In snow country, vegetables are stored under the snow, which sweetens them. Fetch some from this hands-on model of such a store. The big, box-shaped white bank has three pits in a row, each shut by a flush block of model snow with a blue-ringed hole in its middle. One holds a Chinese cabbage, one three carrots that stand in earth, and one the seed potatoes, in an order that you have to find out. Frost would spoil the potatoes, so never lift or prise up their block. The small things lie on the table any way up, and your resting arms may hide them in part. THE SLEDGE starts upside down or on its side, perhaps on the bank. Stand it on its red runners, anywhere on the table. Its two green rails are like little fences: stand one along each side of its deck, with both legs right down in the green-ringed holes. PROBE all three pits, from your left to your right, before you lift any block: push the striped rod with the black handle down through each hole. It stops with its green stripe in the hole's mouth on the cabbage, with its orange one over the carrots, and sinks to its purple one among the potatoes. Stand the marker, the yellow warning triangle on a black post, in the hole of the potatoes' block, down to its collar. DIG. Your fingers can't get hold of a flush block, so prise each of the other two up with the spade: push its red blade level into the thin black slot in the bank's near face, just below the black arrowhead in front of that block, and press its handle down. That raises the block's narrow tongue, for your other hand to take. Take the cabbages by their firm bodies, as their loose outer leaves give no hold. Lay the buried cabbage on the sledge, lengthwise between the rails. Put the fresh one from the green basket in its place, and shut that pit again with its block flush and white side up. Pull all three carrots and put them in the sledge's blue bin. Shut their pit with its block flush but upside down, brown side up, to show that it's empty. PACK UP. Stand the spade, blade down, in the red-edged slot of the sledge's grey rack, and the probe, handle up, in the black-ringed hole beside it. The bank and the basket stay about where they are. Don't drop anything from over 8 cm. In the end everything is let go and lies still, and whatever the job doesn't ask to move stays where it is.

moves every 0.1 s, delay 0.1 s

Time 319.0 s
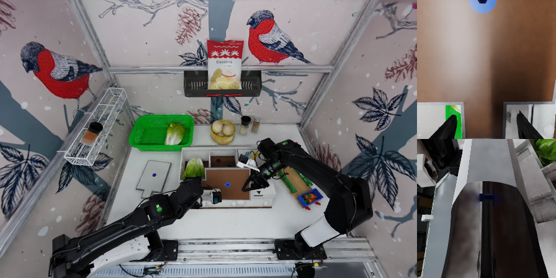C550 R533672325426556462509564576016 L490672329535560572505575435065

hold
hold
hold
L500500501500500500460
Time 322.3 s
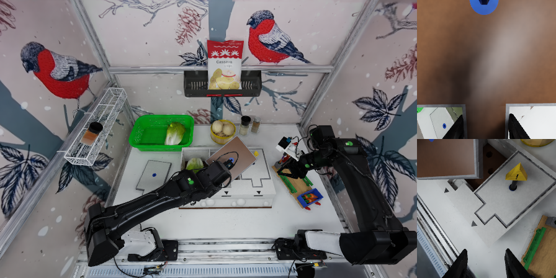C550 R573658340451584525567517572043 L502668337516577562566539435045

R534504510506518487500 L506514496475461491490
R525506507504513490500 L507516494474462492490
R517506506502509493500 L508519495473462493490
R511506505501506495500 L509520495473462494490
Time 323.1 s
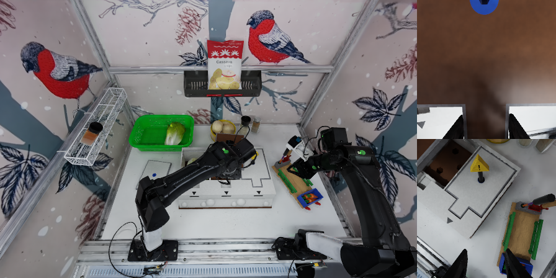C550 R583657342467586539579502561043 L520671343509593535599494490045

R505504503500503498500 L496544497491491504490
R504502503 L492545497494496506490
R502501502 L487543494494499509490
L485537493494500509490
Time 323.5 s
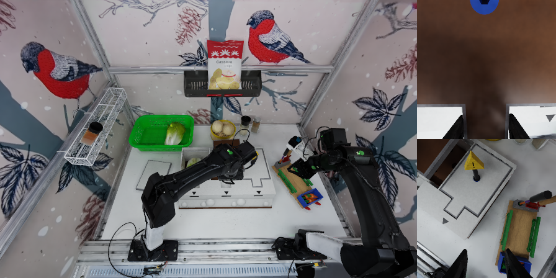C550 R584658343470587540581501559043 L522680343509595529600490501045

L486527494495500509490
L486522494496500509490
L486518494496500508490
L485518494496500509490
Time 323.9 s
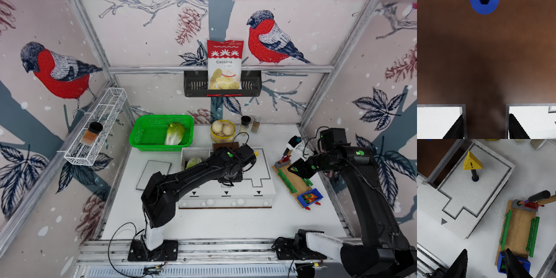C550 R584658343471587540581500559043 L522684343509595528599490502045

L485518493495501509490
L484518493495501509490
L485516493496501509490
L488513494496500508490
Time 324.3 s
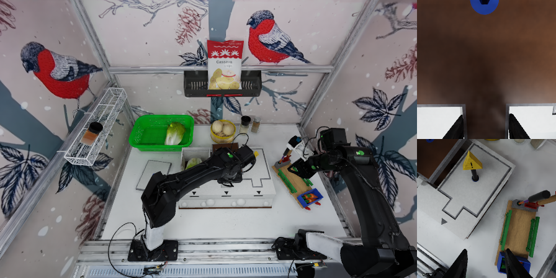C550 R584658343471587540581500559043 L521686342507596527600492502045

L492507497498501505490
L495502499500501503490
L498499501
L499498501
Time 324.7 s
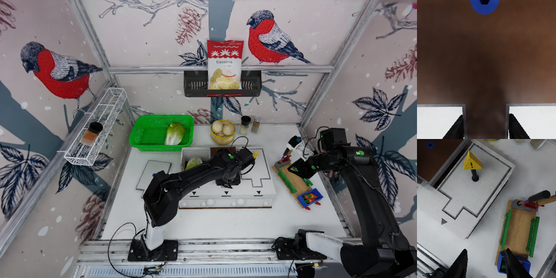C550 R584658343471587540581500559043 L518689341502597524600497502045

L499498501
L500498501
L500498501
L500498500
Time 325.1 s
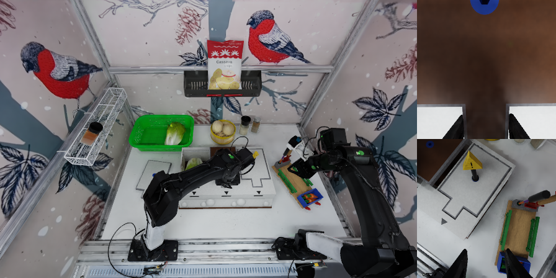C550 R584658343471587540581500559043 L518689341501597524600498501045

L501498500
hold
L501498500
L501498500
L501498500
L501498500
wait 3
L502500499
L504503497500501500490
L504503497
L502504499
L502504499
L502504499
L502503499
L502503499
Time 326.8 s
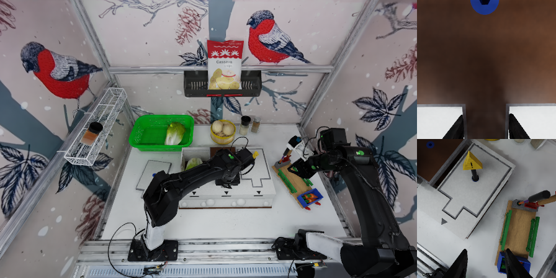C550 R584658343470587540581500559043 L518689341501597524600499501045

L502502499
L502501499
hold
hold
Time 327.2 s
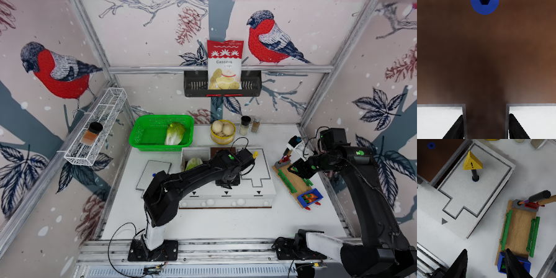C550 R584658343470587540581500559043 L518690341501597524600499501045

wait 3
L499502502499499501490
L498502503
L498504503
L498505503498499502490
L499506502
L500508502498499502490
L499507502
L499507502498499500490
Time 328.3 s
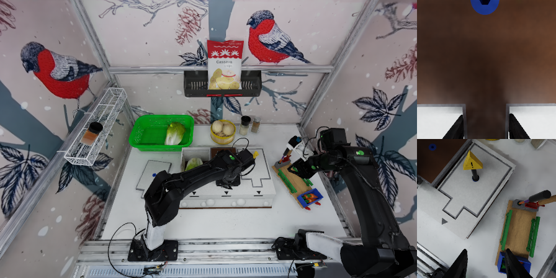C550 R584658343470587540581501559043 L518691341500597524600499501045

L499506502
L499506502
L499506501
L499506500
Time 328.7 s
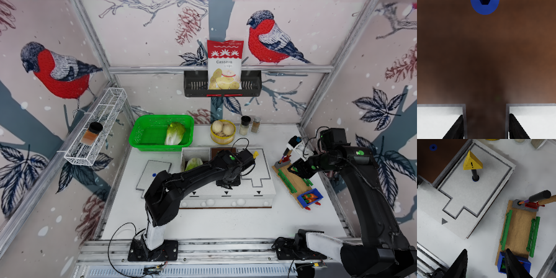C550 R584658343470587540581501559043 L519691341501597524600499501045

L499505500
L498505500
L498505500
L498505500
L499504500
L500503499
hold
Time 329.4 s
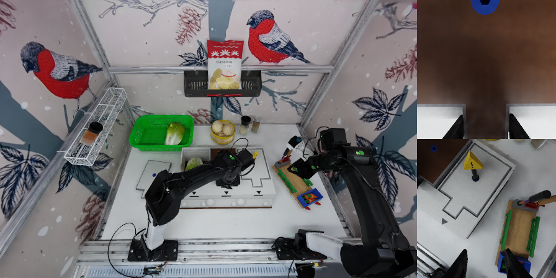C550 R584658343470587540581501559043 L518692341500597523600499501045

hold
hold
hold
L500499500500500500514
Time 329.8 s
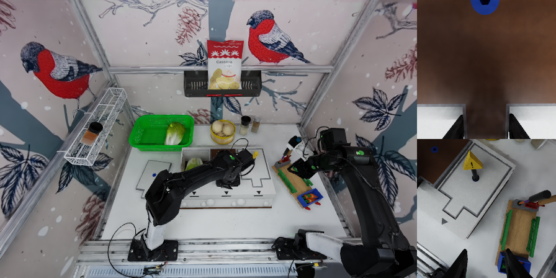C550 R584658343470587540581501559043 L518692341500597522600499501046

L500500500500500500514
L500500500500500500513
hold
hold
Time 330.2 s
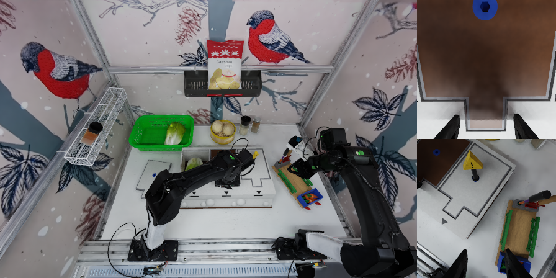C550 R584658343470587540581501559043 L518692341501597522600499501058

hold
L495492497499500502500
L491485494497500504500
L492470497498501503500
L494458501500503502500
L480463518502504501510
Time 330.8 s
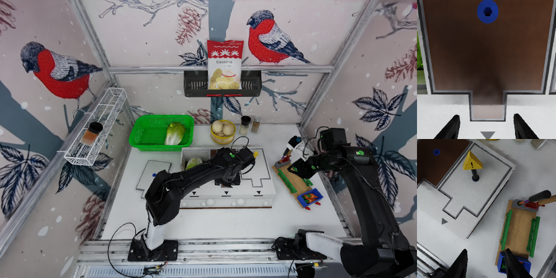C550 R584658343470587540581501559043 L518687341500597522600499501058

L464473532504505501510
L447486543505504502516
L442487546507504500511
L444488545510505499517
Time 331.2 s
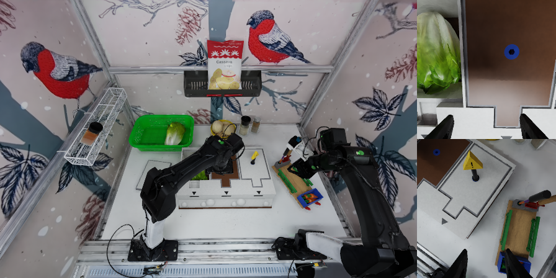C550 R584658343470587540581501559043 L506682352498597524600501503074

L448490546511506498512
L453496544511505497511
L458500542512504497505
L473509530510503497500
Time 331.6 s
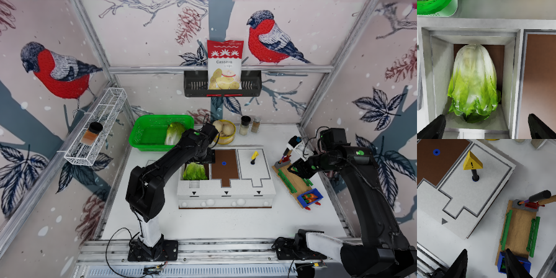C550 R584658343470587540581501559043 L485684366497596529600502505091

L487514520508503497500
L499514509506503497500
L503512502504503497500
L506503501504503497500
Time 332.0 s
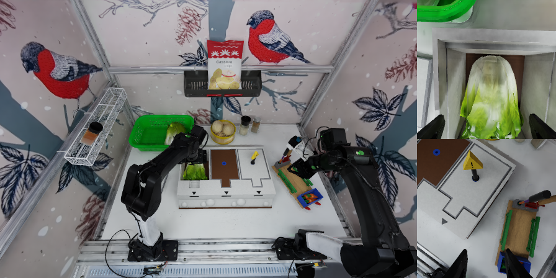C550 R584658343470587540581501559043 L477693370496595530600503505092

L507495503504503497500
L507489505505502496500
L507488504504502497500
L506489503504502497500
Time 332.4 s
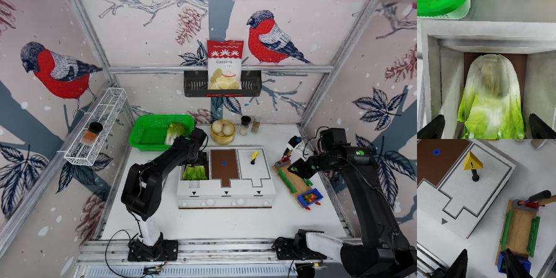C550 R584658343470587540581501559043 L478695370496595531600502505092

L506489502504502497500
L505489502503502497500
L504491501503501498500
L502495500
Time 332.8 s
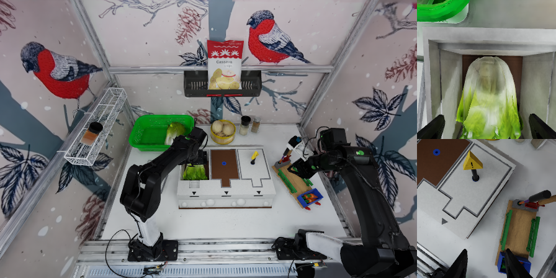C550 R584658343470587540581501559043 L478693371498594533600500504092

L501498501
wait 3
L507506503
L514511506501501499500
L520517508
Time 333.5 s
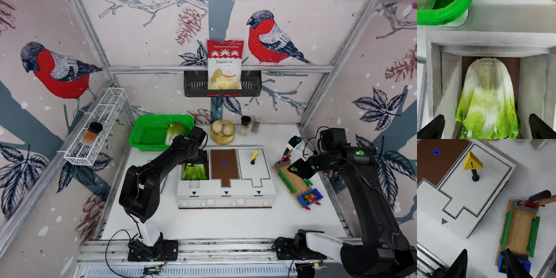C550 R584658343470587540581501559043 L479692371500594535600499503092

L523525509501502500500
L513531507
L502532506
L494531503
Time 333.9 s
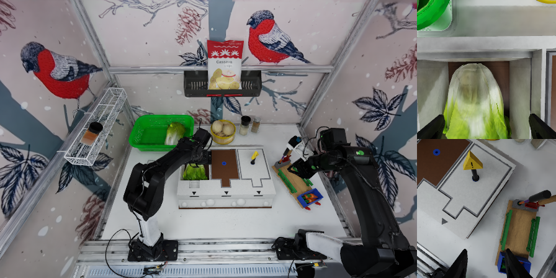C550 R584658343470587540581501559043 L485696373502593537600498500092

L492531502
L492531502498498501500
L491530502497498502500
L492529502497499502500
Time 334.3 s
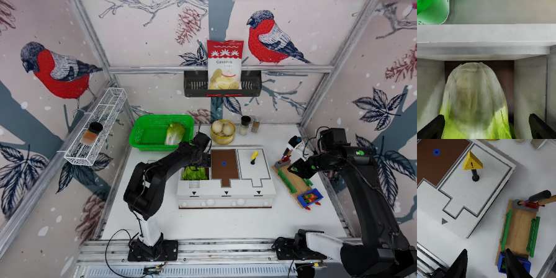C550 R584658343470587540581501559043 L484701373502593537600498501092

L494527501497499502500
L494527498497500502500
L494526497496499502500
L494523497496499502500
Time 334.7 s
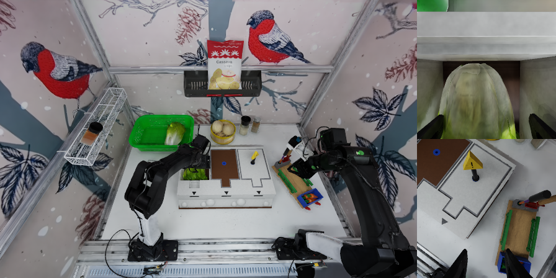C550 R584658343470587540581501559043 L482706373501593537600498501092

L496520498496499502500
L496518497496499502500
L496518497496499502500
L496518497496499502500
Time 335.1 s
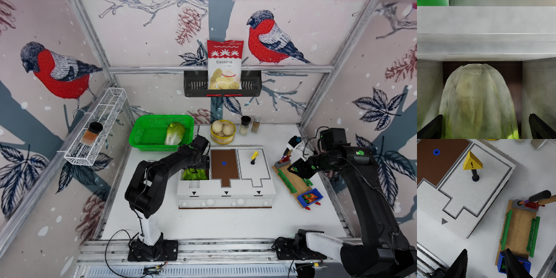C550 R584658343470587540581501559043 L482706373501593537600498501092

L496518497496500502500
L497516496496500501500
L499512496496500501500
L501506496
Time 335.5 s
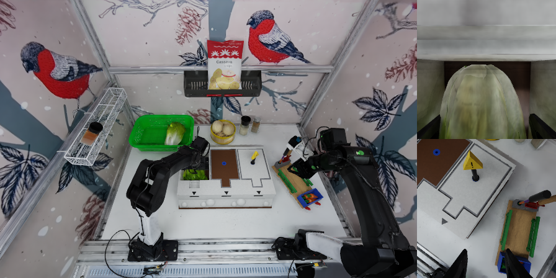C550 R584658343470587540581501559043 L481709374499593536600501502092

L502504496
L502502497
L500498498
L499495500
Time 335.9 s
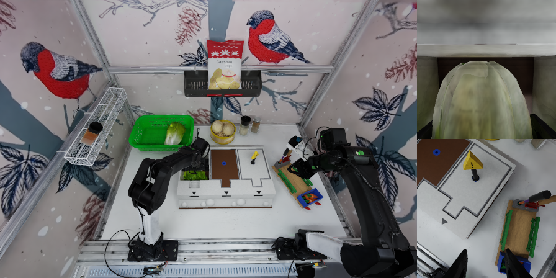C550 R584658343470587540581501559043 L481712373500594533600499501092

L498495501
L498495502
L499494502
L500494502
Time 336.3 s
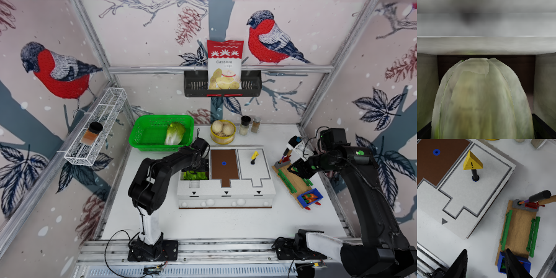C550 R584658343470587540581501559043 L481712372500595532600500501092

L500494503
L499494503
L499494504
L500495503
L501495503
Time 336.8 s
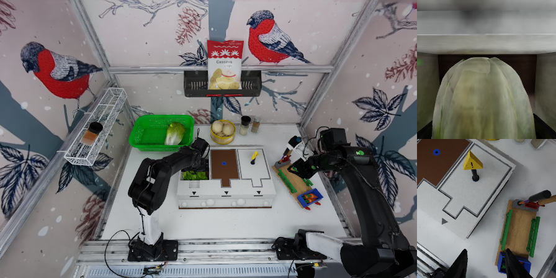C550 R584658343470587540581501559043 L481712372499595532600500501092

L501495503
L500495503
L500496502
L501498501
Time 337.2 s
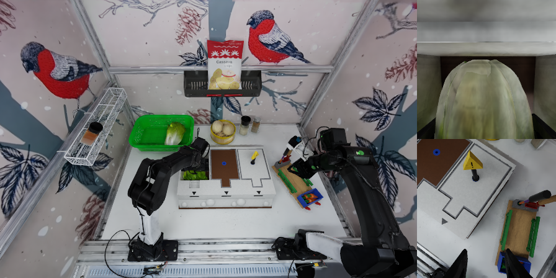C550 R584658343470587540581501559043 L481711372499594533600500502092

hold
hold
hold
L500501500500500500460
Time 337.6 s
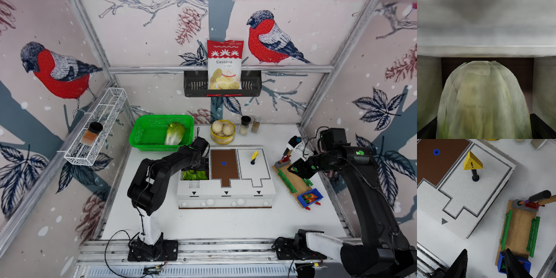C550 R584658343470587540581501559043 L481711373499594533600500502092

L500501500500500500460
L501501500500500499460
L501501500500500499460
L501501499500500499460
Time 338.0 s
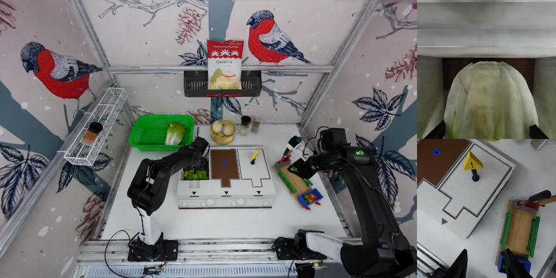C550 R584658343470587540581501559043 L480710373499594534600501502072

L501501500500501499460
R491495501495503511500 L500496497499501500490
R483491503491506521500 L499491494497501501490
R477485509486509532511 L498482492497501501490
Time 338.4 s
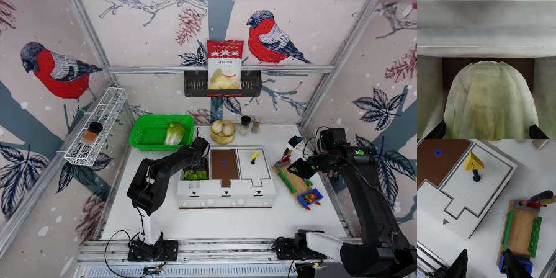C550 R583658343466586537582508557043 L480711372498594533600501502072

R474478514484511538511 L497473493497500501490
R474474517483512541517 L499461494498500499490
R474473518482512542512 L501454493
R475471517481512543518 L509444494500499490490
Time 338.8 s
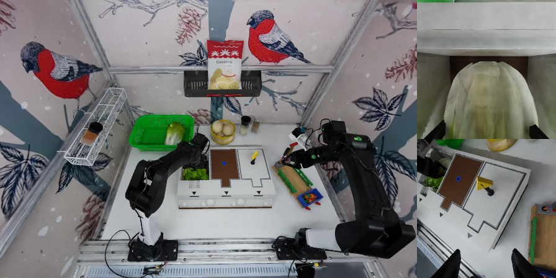C550 R578654350441575530579545542064 L481700372499595533600500502072

R476470518481511543512 L517437495502498482490
R478469521481511543518 L531431497506496470490
R480468523481510543512 L543427499509495461490
R479470527482509541511 L552432501509494455490
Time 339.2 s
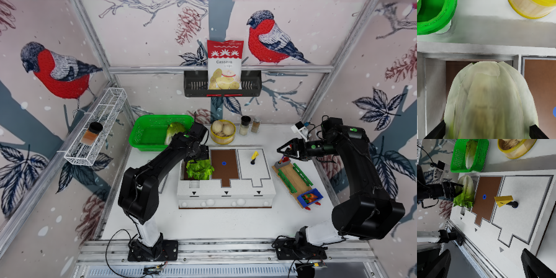C550 R573650356421556526562575524084 L487683372515591539598482504072

R478472530483508539505 L560435505511495451490
R474480528489505529500 L563441507511495450490
R469491523493503520500 L564446505510496450490
R468499512496499511500 L564446504510498449490
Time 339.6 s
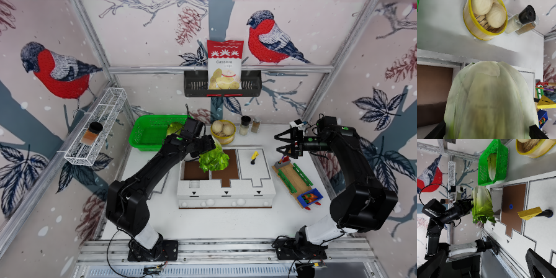C550 R567646364409533526535594504092 L500665373547572550581442508072

R471498503499498505500 L563441504511498448490
R482491500503498503500 L558438503512498447490
R490489499504499502500 L555434502513498447490
R496491499504500501500 L550434500513499447490
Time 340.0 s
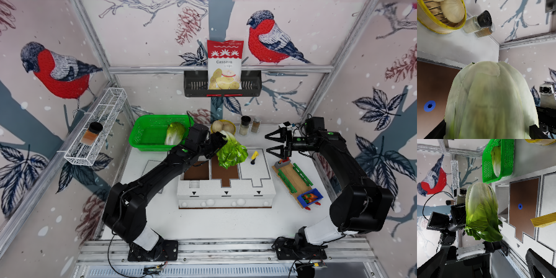C550 R559648365407529523529596499092 L518657373569544557548413509072

R497492498504500501500 L545434499513499448490
R497493497504499501500 L540445499512499449490
R497493497504499500500 L537458499510498451490
R497493498503499500500 L533478498508498457490
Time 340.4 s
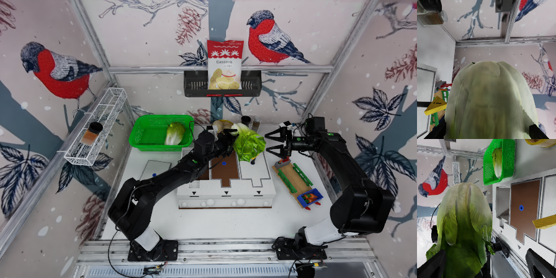C550 R559648366407528524529596500092 L533645372580505560505400502072

R498495498 L530489497507498461490
R499497499 L521504497505499474490
L513515499503499485490
L503508499503499491490
